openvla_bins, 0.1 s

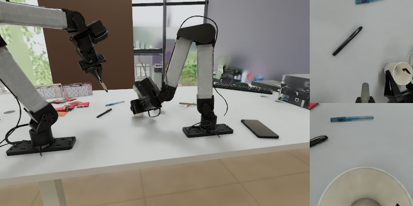R -88 22 856, -48 17 86, 84 -20 51, 63. L -251 -115 753, 9 69 72, 86 -42 29, 8. Camera 329, 0 -95 -31

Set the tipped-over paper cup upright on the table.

128 128 128 128 128 128 163 128 128 128 128 128 128 0
